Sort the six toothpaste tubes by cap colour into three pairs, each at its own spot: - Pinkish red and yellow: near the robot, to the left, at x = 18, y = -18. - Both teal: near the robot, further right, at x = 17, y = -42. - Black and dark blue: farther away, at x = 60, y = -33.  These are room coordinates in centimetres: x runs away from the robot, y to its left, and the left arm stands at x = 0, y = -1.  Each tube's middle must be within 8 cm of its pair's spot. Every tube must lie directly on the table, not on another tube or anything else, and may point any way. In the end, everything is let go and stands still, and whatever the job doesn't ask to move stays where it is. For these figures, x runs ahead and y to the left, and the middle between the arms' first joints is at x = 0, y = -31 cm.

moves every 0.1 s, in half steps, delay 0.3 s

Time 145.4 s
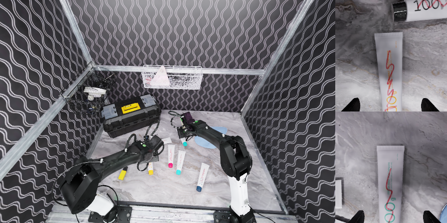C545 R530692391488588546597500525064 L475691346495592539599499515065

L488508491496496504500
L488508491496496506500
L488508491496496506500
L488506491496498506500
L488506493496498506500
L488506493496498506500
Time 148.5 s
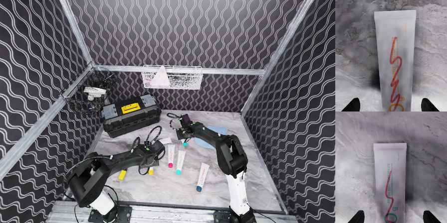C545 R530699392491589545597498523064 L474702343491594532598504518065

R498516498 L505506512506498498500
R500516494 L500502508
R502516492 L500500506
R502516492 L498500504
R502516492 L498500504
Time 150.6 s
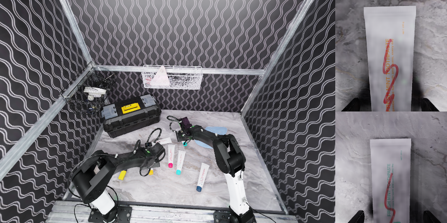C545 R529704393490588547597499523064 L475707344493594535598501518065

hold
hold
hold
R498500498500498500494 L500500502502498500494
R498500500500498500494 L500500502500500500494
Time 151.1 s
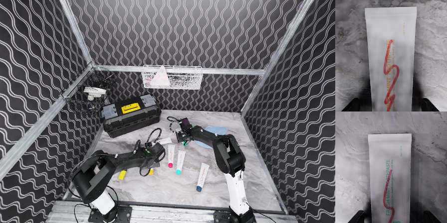C545 R529705392490588546597499523064 L475707344492593535598501518065

R498498500500498500488 L500500500500500500488
R498498500500500500488 L500500500500500500488
R498498500500500500488 L500500500500500500488
R500496500500500500488 L500498500500500500488
R500496500500500500488 L500498500500500500488
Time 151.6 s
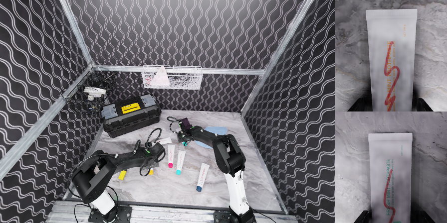C545 R529706392490588546597499523052 L475707345492593536598501519052

R500494500500500500488 L500496498500500500488
R496446506506500504488 L506460506504500496488
R495398512512500505488 L511424512510500492488
R499376486508506506494 L508394498508506492494
R504352462508510504494 L507374488510512492494
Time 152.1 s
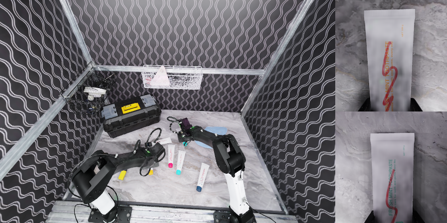C545 R529706392490588546597499523037 L474706345492593535598501519037

R508346418510520506494 L489408444504522496494
R514362381510530506504 L471450403498532502504
R525408349506540504500 L465516398494536506500
R531444342504548502500 L470558413492536508500
R535468344504556502500 L484576453492528506500
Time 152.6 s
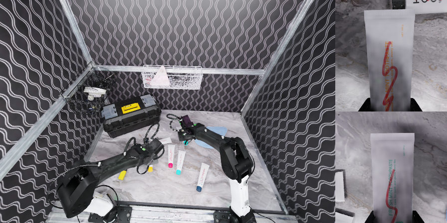C545 R529691384491588547598500521037 L475691342498591541599495514037

R539476350504560502500 L503568482496520502500
R541486356508562502500 L518542505502514494500
R544496360510560504500 L525526511504510490500
R541534382510556500500 L525512511504508490500
R536566406508550498500 L522506509504506490500
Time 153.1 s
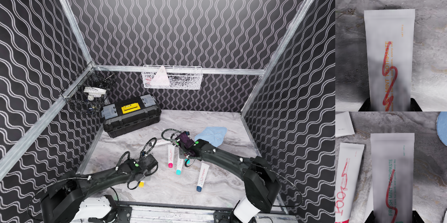C545 R531687346502589545600499497037 L467704327496594535600505499037

R532568450510542498500 L518502505502506492500
R523560483512534499500 L512500503502506494500
R512536509514524501500 L512498501500506496500
R503518518516516503500 L510498502500506496500
R501504518514510503500 L510498500500504496500
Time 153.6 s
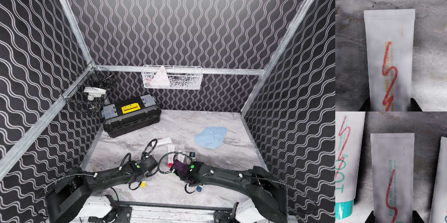C545 R536701325516590541597494476037 L469706328499593536600503497037

R503500516514508501500 L510496502500504496500
R507494514512506497500 L510496500500504496500
R511492512510506496500 L510496502500504496500
R510490510508504496500 L510496502500504496500
R512490507508504496500 L510496502500504496500
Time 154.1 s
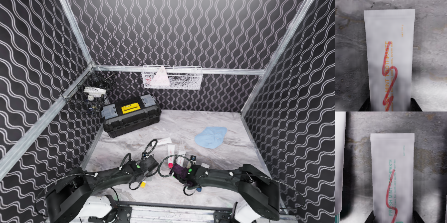C545 R535706326515589543596498471037 L469706328499593536600503497037

R512490507508504494500 L510496502500504496500
R512490507508504494500 L510496502500504496500
R512490507508504494500 L510496502500504496500
R512490507508504494500 L508496502
R514490507508504494500 L508496502
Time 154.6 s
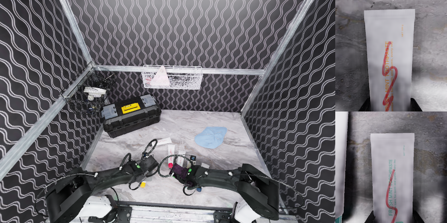C545 R535706326514589543596499471037 L469706328499593536600503497037

R512490507508504494500 L506496500
R512490505506504494500 L506496500
R512490505506502496500 L504496500
R510490506506502496500 L504496500
R512490505506502496500 L504496500
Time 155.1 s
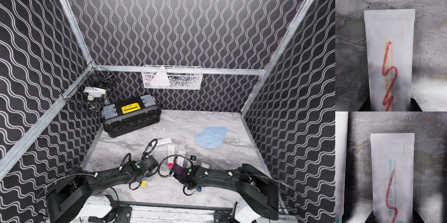C545 R535706326515588544595499470037 L469706328500593536600502496037

R510490506506502496500 L504496500
R510490506506502496500 L504496502
R510490506506502496500 L504496502
R510490506504502496500 L504496502
R510490506506502496500 L504496500
R510490504504502496500 L504496500
R508490504504502496500 L504496500
R508490504 L504496502
R508490504 L502496502
R508490504 L502496502
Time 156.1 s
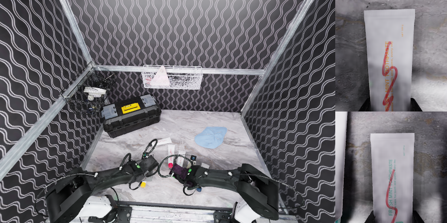C545 R535706327516588545595498470037 L469706328500593536600502495037

R508490504 L504496500
R508490504 L504496500
R506492504 L504496500
R504492504 L502496502
R500492502 L502496502
R500492502 L502496502
R498494502 L504496500
R498494502 L504496500
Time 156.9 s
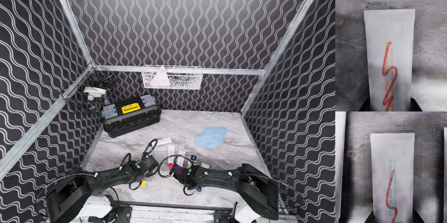C545 R536705327517587546595497470037 L470706328500593536600502495037

R498494502 L504496500
R498492502 L502496502
R498494502 L502496502
R498494502 L502496502
R498494502 L502496500
R498494502502500502518 L502498500502500498518
R498494502502502502518 L502498502502500498518
R498494502500500502512 L500498502502500500512
R496494500 L498498502
R488456503502500508500 L502466506504498496500
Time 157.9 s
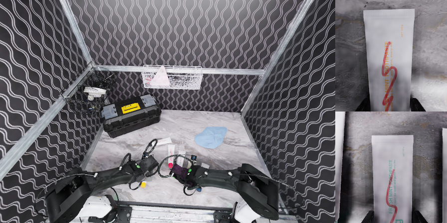C545 R536705327518587546595497469054 L470706328501593536600500495054

R482418507505500514500 L509434512510498492500
R498388502514506509500 L509412512506500496500
R520380493520512503500 L502414504496500504500
R571430475521520487500 L519438517485500513500
R608474463523524475500 L539460530477500517500
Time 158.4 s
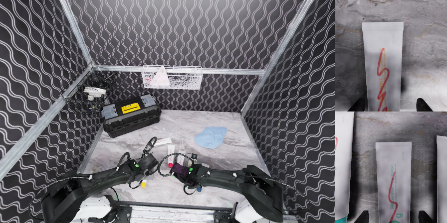C545 R535698328515586549595501469054 L473700330506592539600496495055

R611510467517522475500 L569486553473502517500
R595524474511516479500 L583502564471502515500
R555520487508510490500 L587512568473502513500
R532518493504506496500 L585516568474500511500
R514510497 L569526555478500511500
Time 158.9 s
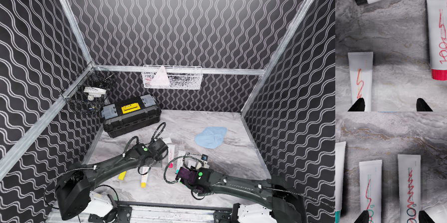C545 R549689323527576559591499459054 L489685342506594533600496493055

R506506500 L554534544480500511500
L529540527483500513500
L517542519485498513500
L500542508488498511500
L492538502490498510500
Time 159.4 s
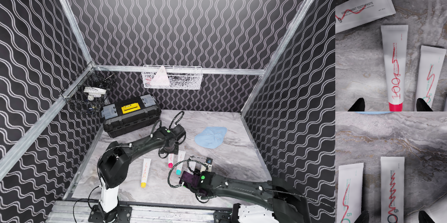C545 R553690322530575559590497457054 L507687355506597525600496492055

L486532499492498508500
L486526499494498508500
L486524501494498508500
L486524501494498508500
L486524501494498508500
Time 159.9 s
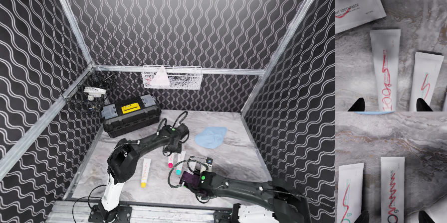C545 R553691322530575560590498457054 L510690357504598522600497492055

L486522501494498508500
L486522501494498508500
L486518501496498506500
L488512501496498506500
L490510500498498506500
L490510498498498506500
L490512500498498506500
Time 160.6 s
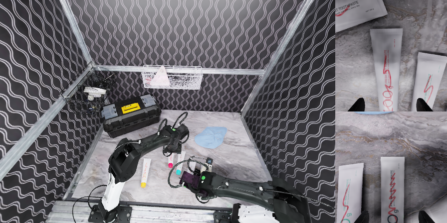C545 R553691322530575560590498457054 L510692357503598521600499492055

L488512501498498506500
L488512499498498506500
L488512499498498506500
L490512500498498506500
L490512498498498506500
L490512500498498506500
L488530505498498506500
L488548509498496506500
L488570509498496506500
L484588505496496506500
L484582503496498506500
L488564505
L494544504
L494534502
L490530500
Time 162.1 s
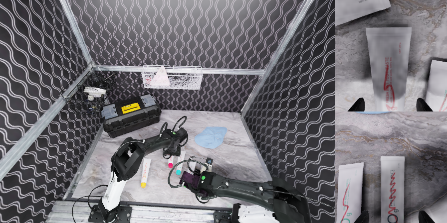C545 R553691322530575559590498457054 L509702357501598519600500493055

L488528497
L486526495496498506500
L484526495496498506500
L484526493496498506500
L484526493496498506500
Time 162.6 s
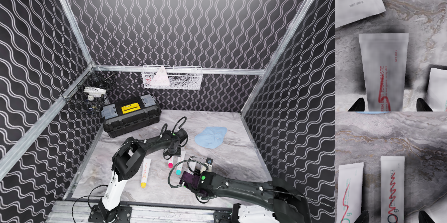C545 R553691322530575559590498457054 L510704359504598521600498493055

L484524493496498506500
L484522495496498506500
L484522495496498506500
L484522495496498506500
L484522495496498506500
